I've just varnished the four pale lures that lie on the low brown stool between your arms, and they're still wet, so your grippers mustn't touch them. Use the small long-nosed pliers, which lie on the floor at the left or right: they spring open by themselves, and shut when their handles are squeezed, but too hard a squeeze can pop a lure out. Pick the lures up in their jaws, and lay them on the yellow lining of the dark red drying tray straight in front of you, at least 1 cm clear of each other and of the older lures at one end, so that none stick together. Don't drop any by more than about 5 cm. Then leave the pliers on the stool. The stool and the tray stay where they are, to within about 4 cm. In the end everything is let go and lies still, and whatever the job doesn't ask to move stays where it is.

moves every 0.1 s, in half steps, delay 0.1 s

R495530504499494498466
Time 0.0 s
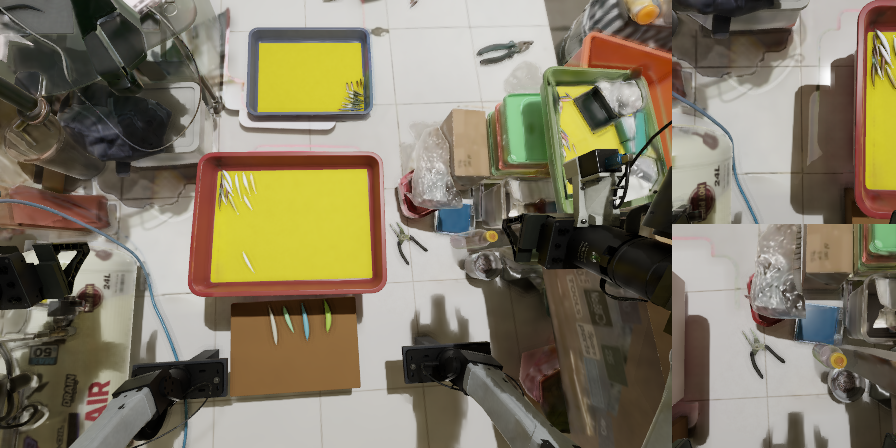C580 R582609268499590544600500502092 L405605258498587549600500505092

R488558507497490500466
R490548503499490498484
R484544502502488499500
R481546504506484498500
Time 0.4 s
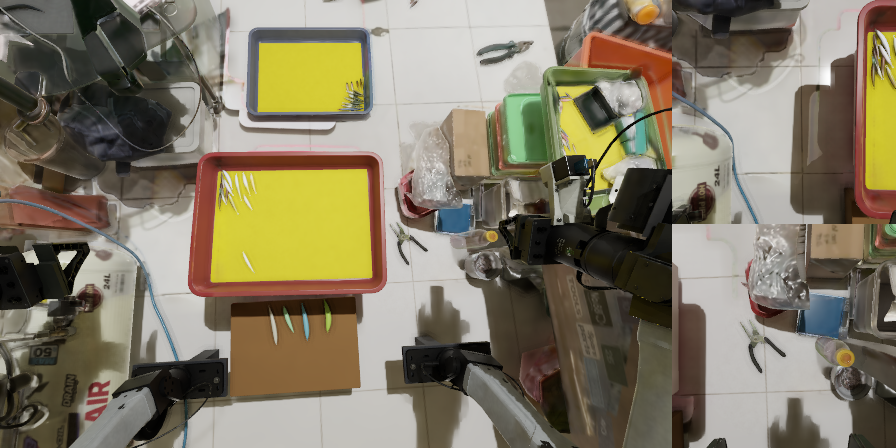C580 R582619270498591540600500505059 L405605258498587549600500505092

R475564503503482498500
R478544501502484499500
R478544501503484500500
R479550508506482501500
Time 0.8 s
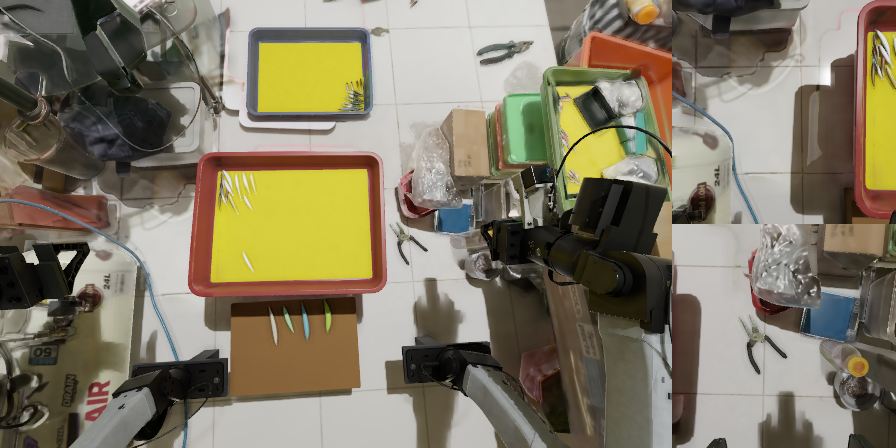C580 R580630270497592539599499511059 L405605258498587549600500505092

R475568506503480500500
R477544502503484500500
R475544503503484500500
R475550511504482502500
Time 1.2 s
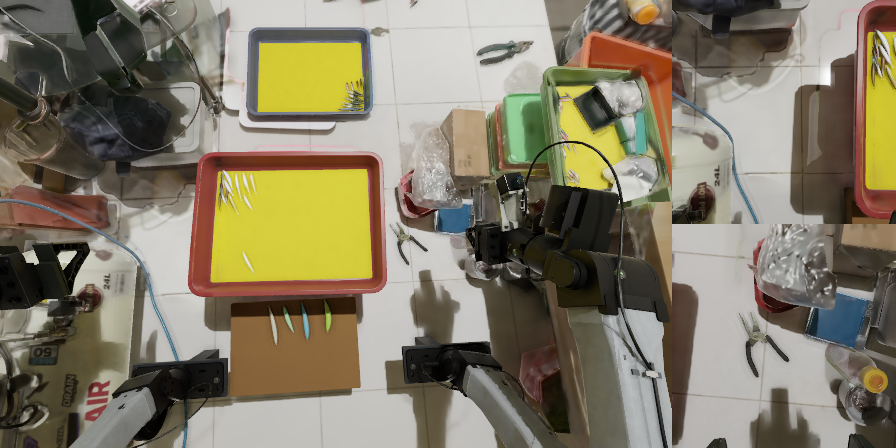C580 R578641271495592538598498518059 L405605258498587549600500505092

R473568507501480502500
R478548504498484501500
R476556505498484501500
R477564512500482500500
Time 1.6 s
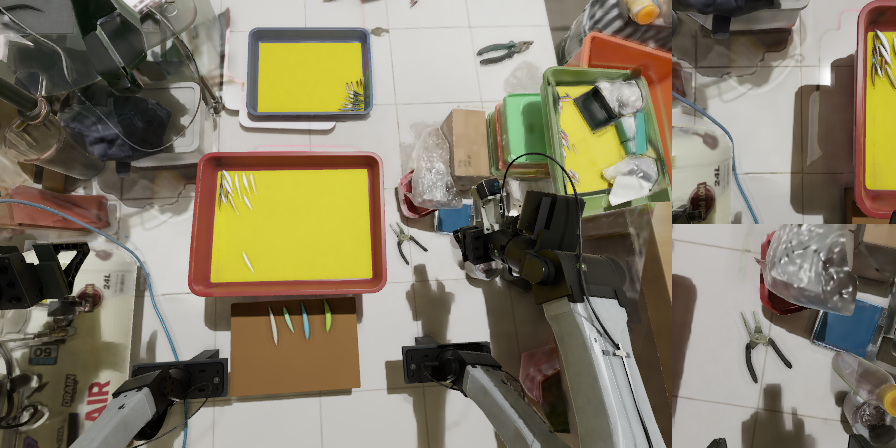C580 R576650272493592538597498524059 L405605258498587549600500505092

R473580507497480502500
R477558502494484502500
R477556502497484502500
R475562511501484502500
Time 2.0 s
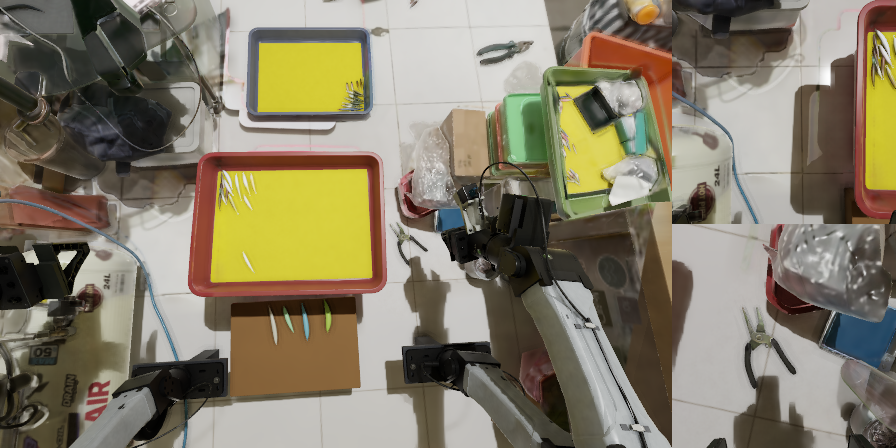C580 R574662274491593536595497530059 L405605258498587549600500505092

R473582507497482502500
R477560499494484502500
R478558501497484502500
R477562509501484502500
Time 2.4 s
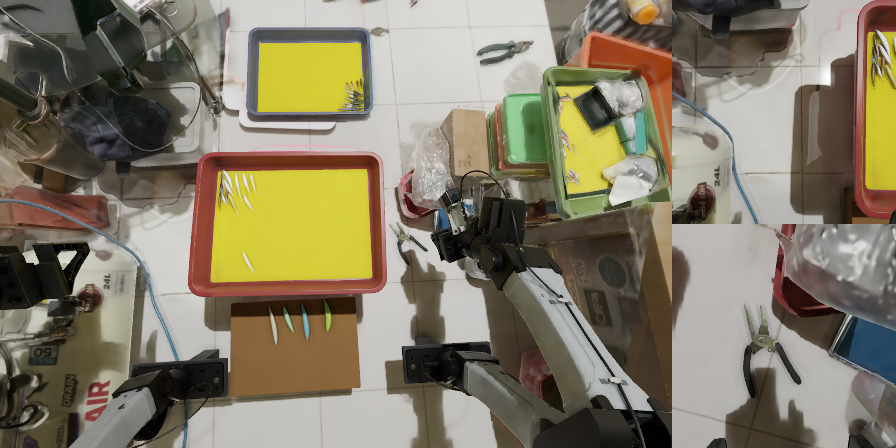C580 R572674275489593534593497536059 L405605258498587549600500505092

R472580506497482502500
R478562497494484502500
R477558499497484502500
R477562509500484503500
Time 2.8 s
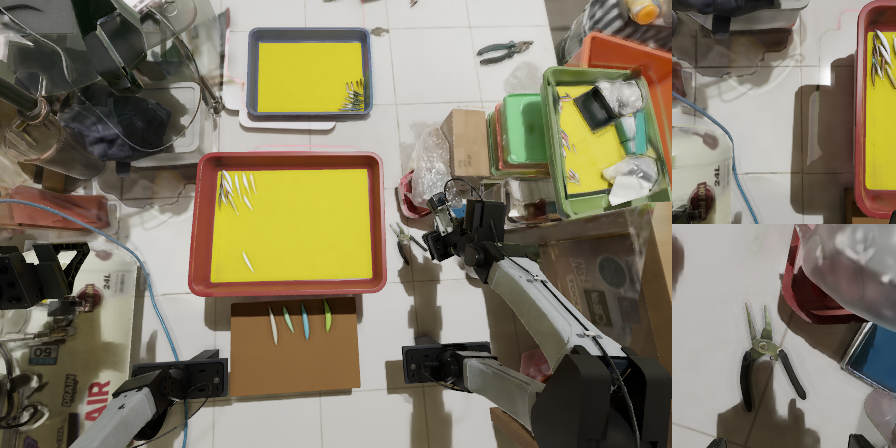C580 R570684275488594532591497541059 L405605258498587549600500505092

R474580505497482502500
R478562497494486502500
R478560497497486502500
R478558507500486503500
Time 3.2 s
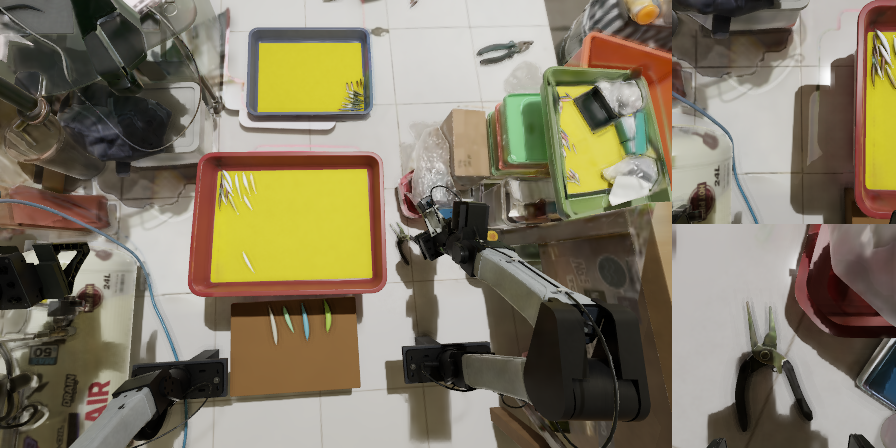C580 R568695277487594530589498546059 L405605258498587549600500505092

R478566501497486502500
R479560495495486504500
R483536500500490503500
R483528500500492503500
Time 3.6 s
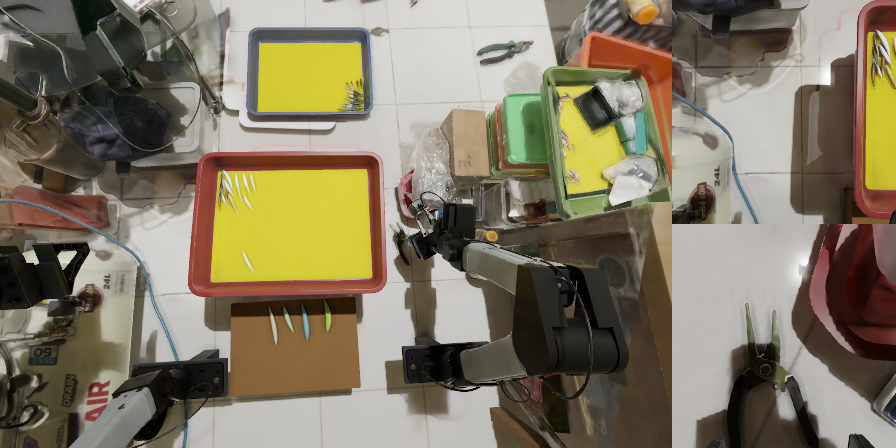C580 R567706277486595528586498551059 L405605258498587549600500505092

R484524502501492504500
R486528501500492503500
R487524502500492503500
R486520505501494504500
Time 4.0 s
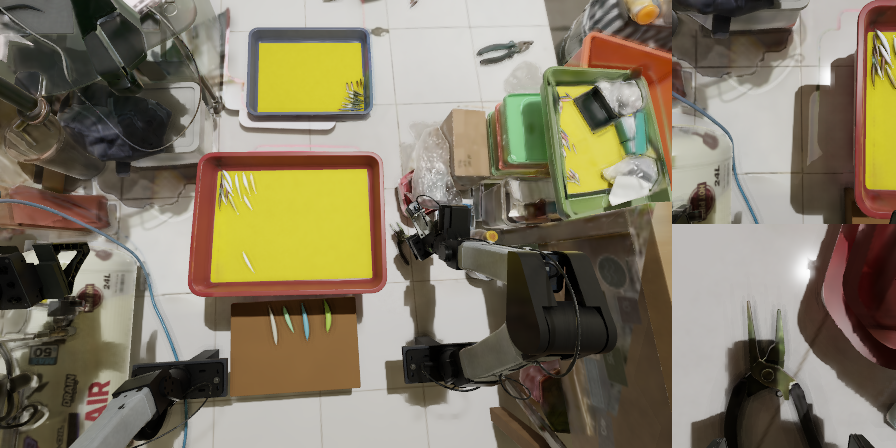C580 R566710277485595527585498552059 L405605258498587549600500505092

R486518508502494503500
R484516509502494503500
R486516508502494503500
R487510509502494503500
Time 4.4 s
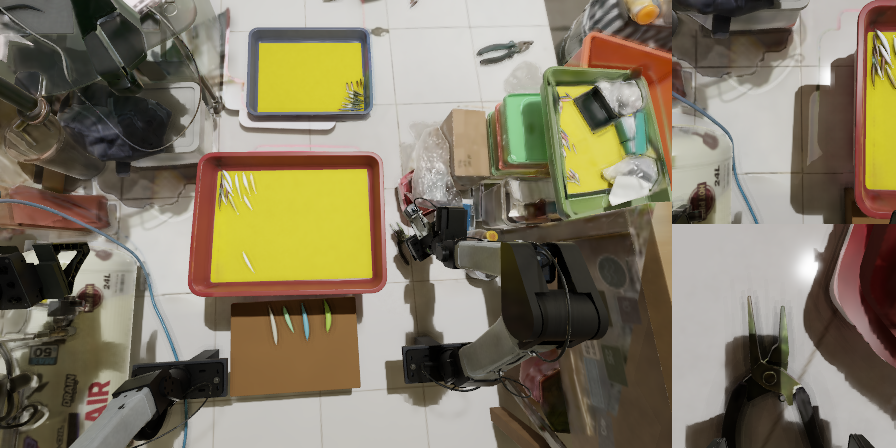C580 R566714276485595527585499553059 L405605258498587549600500505092

R488504511502494503500
R488500511502494503500
R488498514505496504500
R488498514505496504500
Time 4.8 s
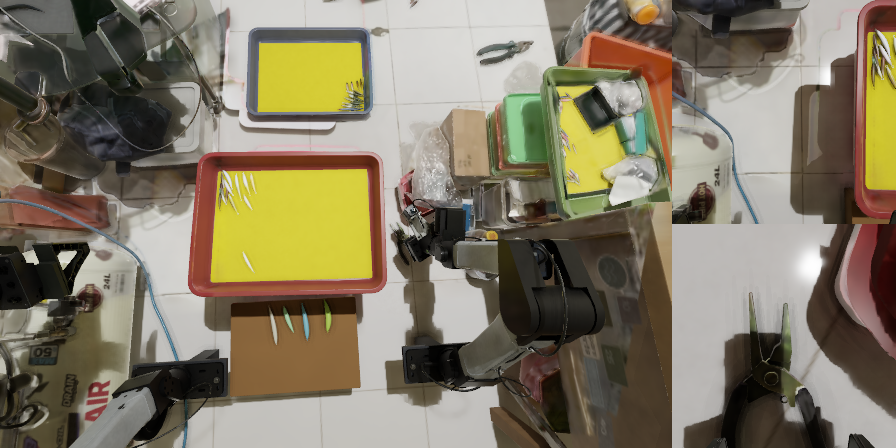C580 R566714276485595526585499553059 L405605258498587549600500505092

R487498512502496503500
R489500508
R493498510
R497496510
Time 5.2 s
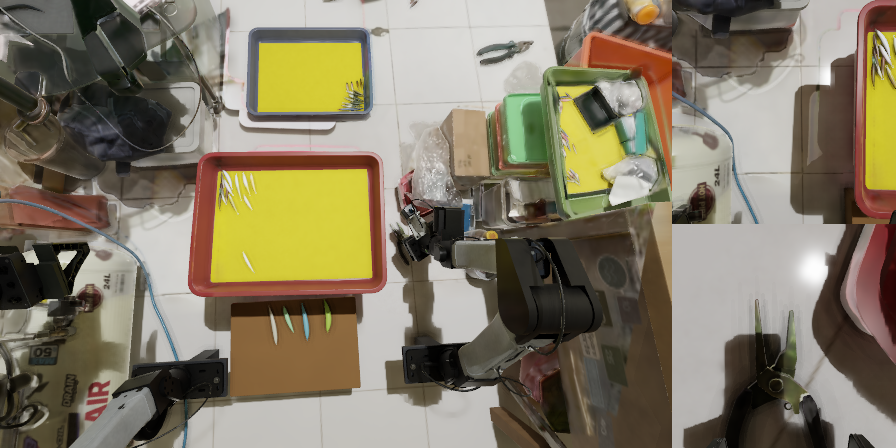C580 R565714277483595527584499554059 L405605258498587549600500505092

R499498506
hold
hold
hold
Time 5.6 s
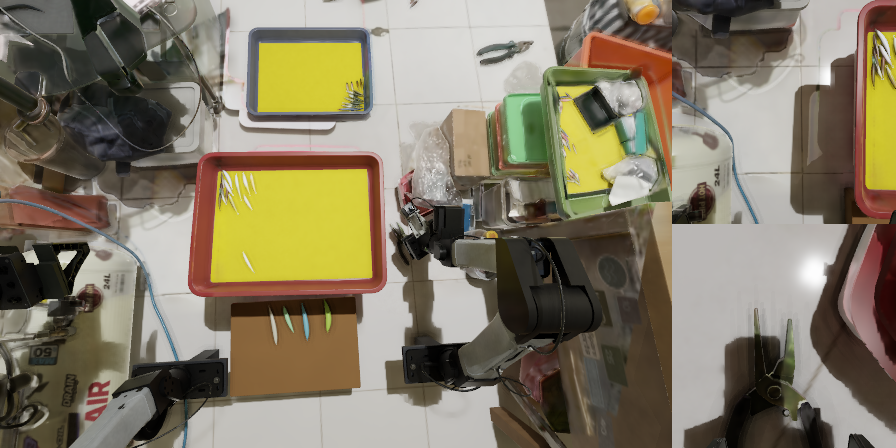C580 R565714278483595527584499555059 L405605258498587548600500505092

hold
R490516507500500500495
R481534514501498502495
R477546519503500500494
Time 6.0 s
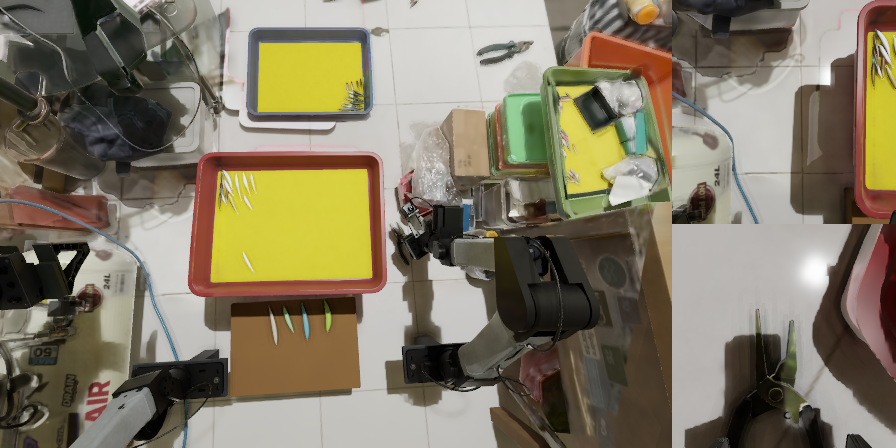C580 R563717278483595527583499556055 L405605258498587548600500505092

R479548518
R486542518
R492536516
R498528514
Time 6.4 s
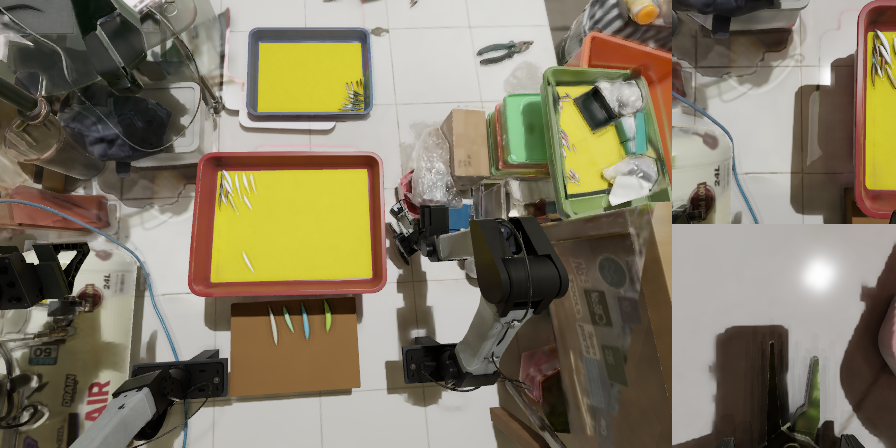C580 R559725281481595527582500558051 L405605258498587548600500505092

R501522512
R504512509502506499495
R506504508502504499495
R506502505502504499490
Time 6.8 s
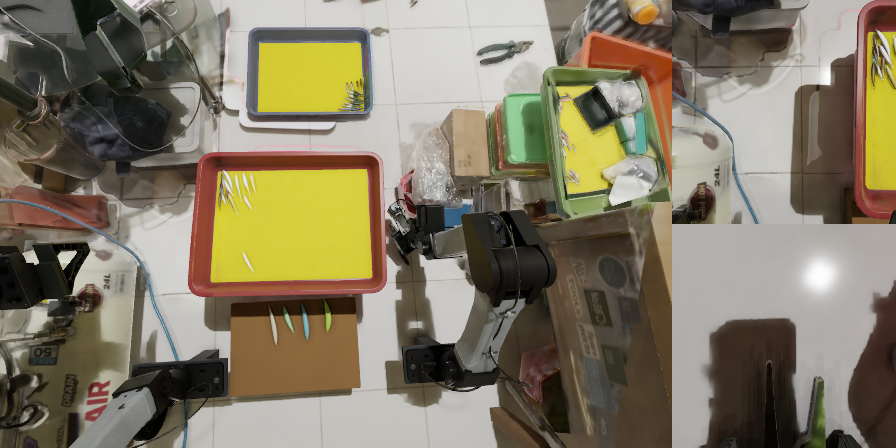C580 R559727282481594527582500557048 L405605258498587548600500505092

R506502501500504497490
R506502501500504497490
R507502502500504497490
R507502502500504497490
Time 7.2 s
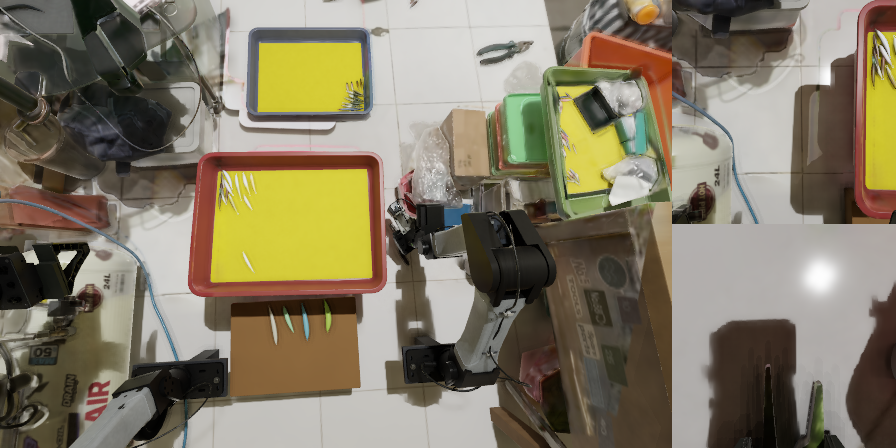C580 R559727282481594527582500557031 L405605258498587548600500505092

R506502501500504497490
R504502499499504498490
R504502499499502498490
R504502499500502497490
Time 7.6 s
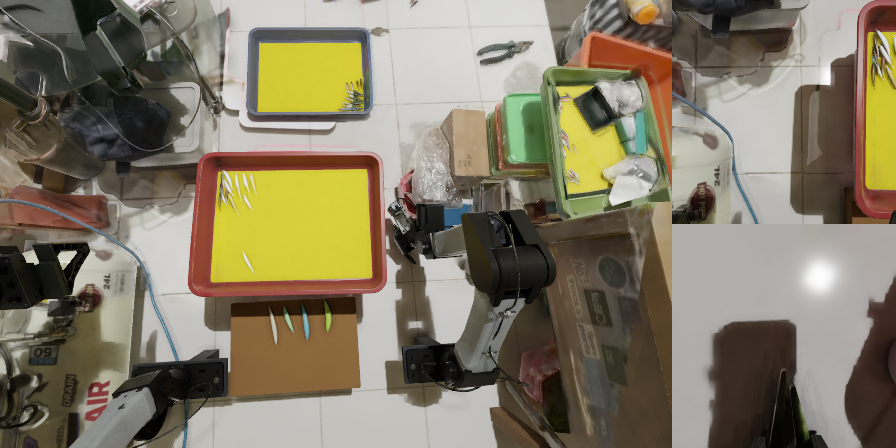C580 R559727282481594527583500556022 L405605258498587548600500505092

R504502499500502497495
R503502498499502498495
R503480498499500498495
R503458498499500498505
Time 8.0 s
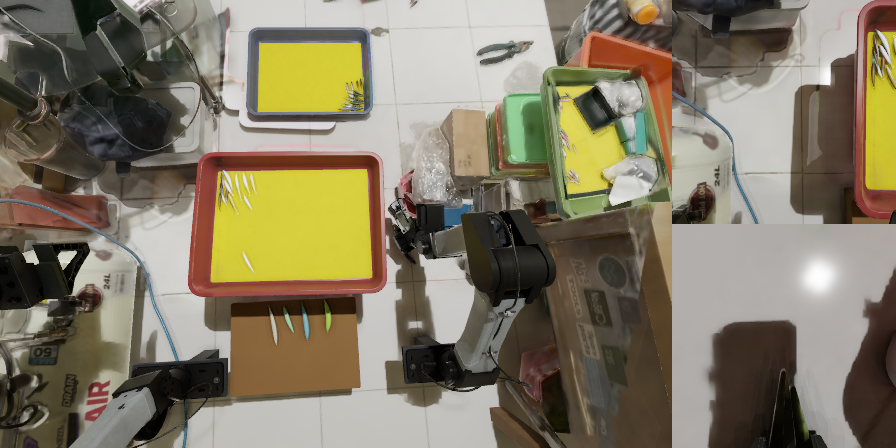C580 R559727283481594528583500556022 L405605258498587548600500505092

R506424495
R506394498507498502500
R506374501512498503500
R507376492511498505500
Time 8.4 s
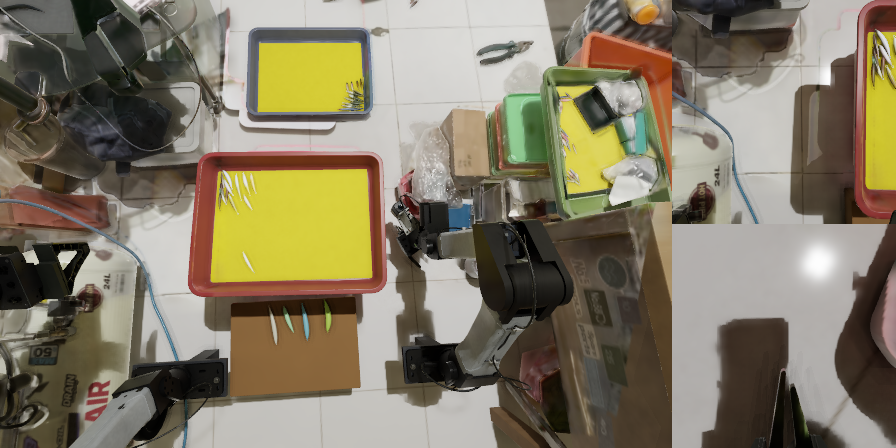C580 R560719280485596524584500555022 L405605258498587548600500505092

R513382483508498504500
R516386481506498505500
R510420490508496504500
R504452499509496506500
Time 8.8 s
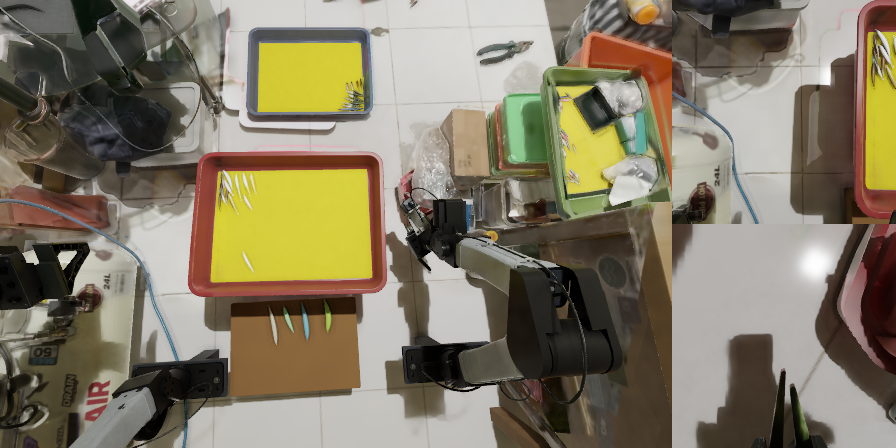C580 R563700278485595526584498554022 L405605258498587548600500505092

R500480493504496505500
R500486490502496506500
R498486491502496506500
R498486491502496506500
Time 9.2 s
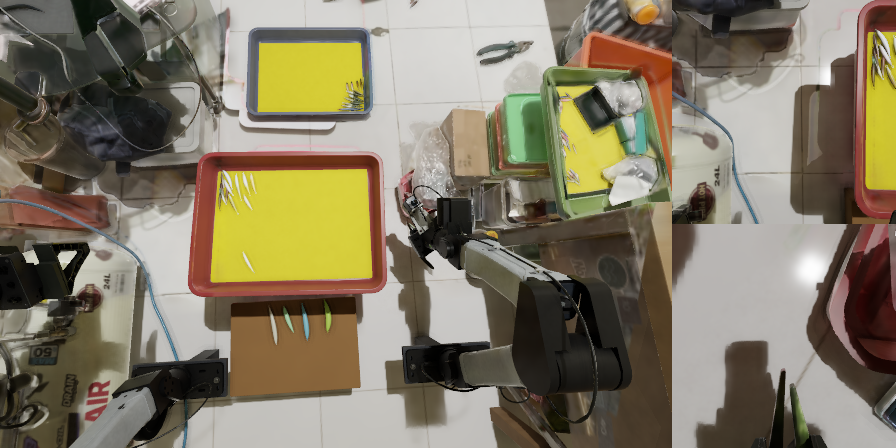C580 R563699277485595526584498555022 L405605258498587548600500505092

R496486495504498505500
R494488499504498505500
R496494501
hold
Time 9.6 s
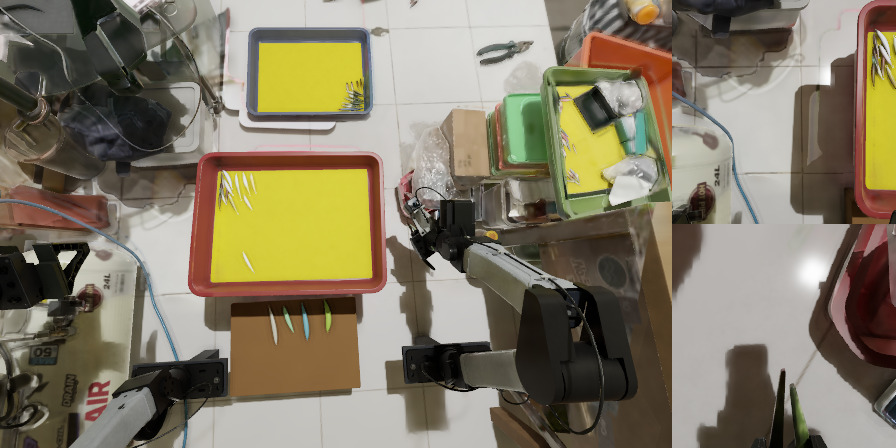C580 R563697277483595528583499556022 L405605258498587548600500505092

hold
hold
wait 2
R492476489498510507500 L512476493504502502500
R483450480493520515500 L528452487507506502500
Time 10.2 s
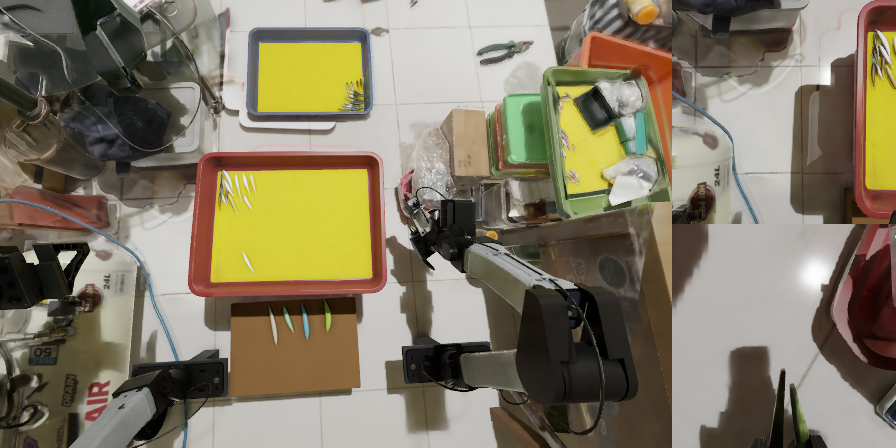C580 R562697276482595527583500556022 L405606258498588548600500505092

R475434479494526522500 L548440477515510507500
R471434487495530524500 L562438477524514509500
R468440484493530525500 L570448466525512511500
R476460491496522518500 L544458472520504507500
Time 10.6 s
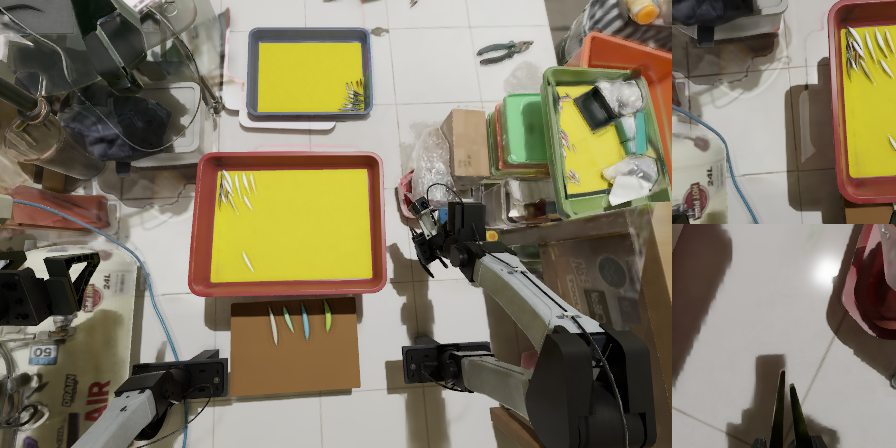C580 R560686271477594525589510544022 L416599254501584554600503493092

R474458492496522518500 L540474473519502509500
R471454484491524519500 L548488477517504510500
R467444482491526522500 L562492469520508510500
R470454497497520517500 L535488477518500507500
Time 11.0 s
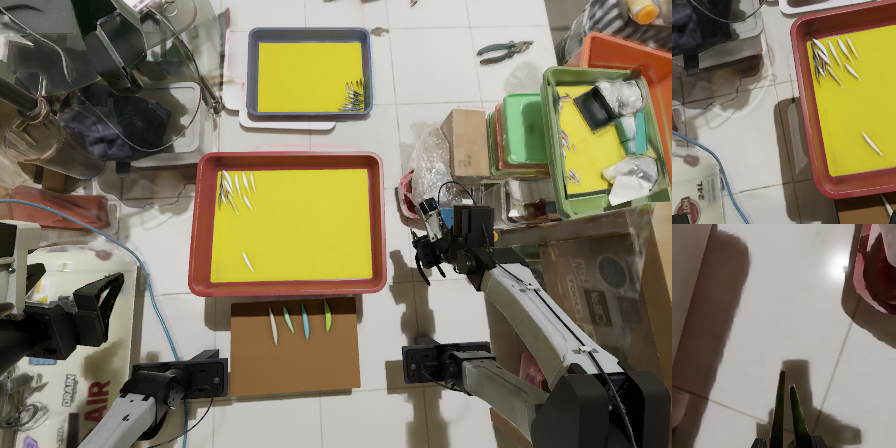C580 R558679268472593525593519533022 L428596248503579561598509483092

R470452500497520517500 L532488479519496506500
R468446494494522519500 L543492481520498507500
R464432494494526522500 L558496475522502509500
R469442508500520517500 L529492486519494506500
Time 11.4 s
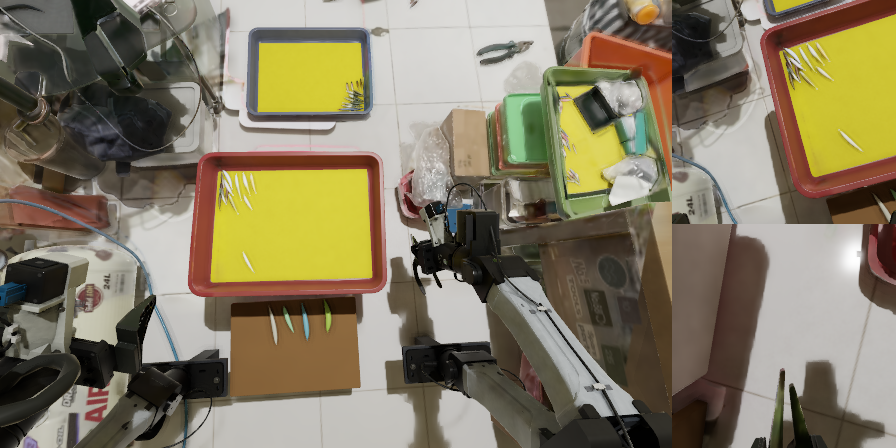C580 R555673263468592524594527522022 L439596243506575566595515474092

R468440511501520519500 L526490488522492506500
R468436501497522520500 L539492482525496507500
R464424499497526522500 L555496474526502508500
R470436510501520519500 L529494489521492505500
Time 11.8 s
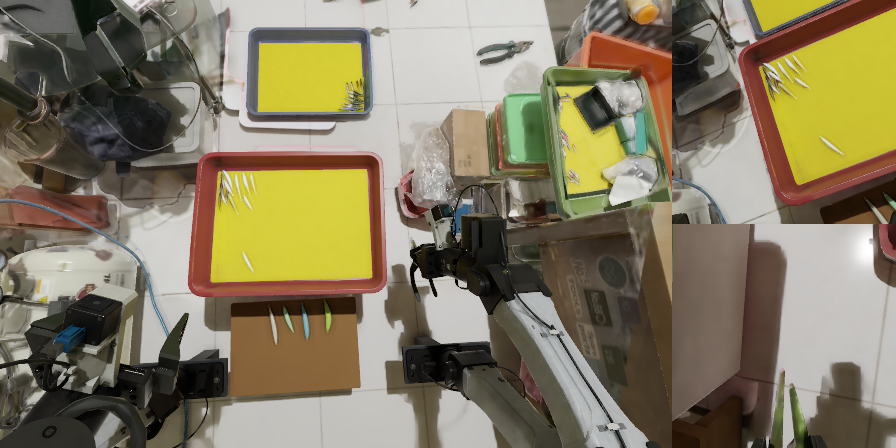C580 R552666261464590525593535511022 L448597238509569572592521468092

R469436508501520519500 L531492492522492503500
R467436499497522520500 L548496487524498505500
R465424496497524522500 L565500480526504508500
R470436507499520518500 L543498491521498505500
